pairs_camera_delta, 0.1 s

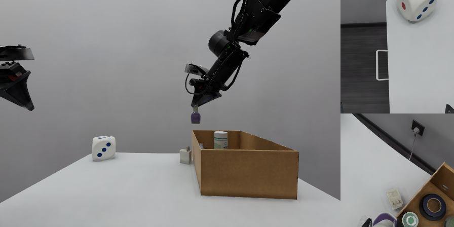R 86 -31 459, -45 68 57, 77 -2 63, 15. L -342 -18 299, 7 69 72, 100 -1 -9, 78. Camera 194, -1 -100 -3

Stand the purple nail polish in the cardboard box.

R: position x=+27 y=+19 z=-19 rotation rx=-1.3 ry=-1.5 rz=-0.5 grip=-15 | L: position x=+0 y=+0 z=+0 rotation rx=+0.0 ry=-0.1 rz=+0.0 grip=+1
